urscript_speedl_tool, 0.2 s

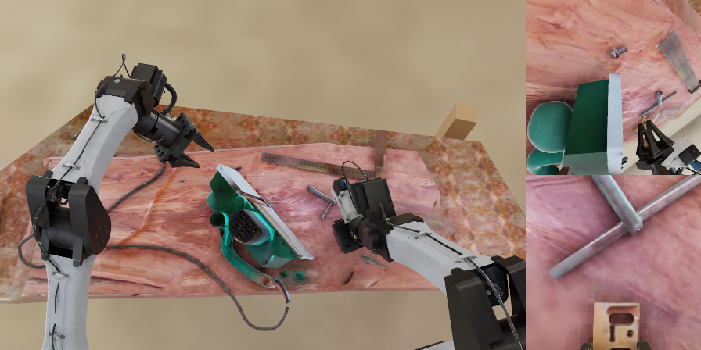R 183 877 327, -16 92 37, 92 1 38, 26. L -137 779 464, 65 76 -8, 65 -50 57, 47. Camera 893, 0 88 47, 100 0 0

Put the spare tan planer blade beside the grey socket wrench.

speedl(in_tool([0.000, 0.000, 0.000, 0.00, 0.00, 0.00]), a=5) # right
rq_move(221) # right
speedl(in_tool([-0.002, 0.004, 0.000, 0.00, 0.00, 0.00]), a=5) # left
rq_move(127) # left
